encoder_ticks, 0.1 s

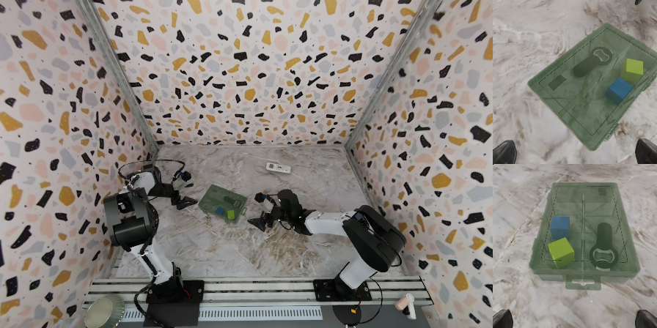R joints 38 96 38 25 -26 -14, 280 13 82, 32 82 -47, 93 -38 -2, 93. L joints 18 106 72 -57 54 88, 355 280 115, 26 -76 -59, -94 -34 3, 93. Camera -129 50 868, 65 -1 -76, -1 -100 0
2481,3136,2478,2332,1748,1889,93,2256,3255,2869,1405,2659,3049,93

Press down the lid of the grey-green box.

done
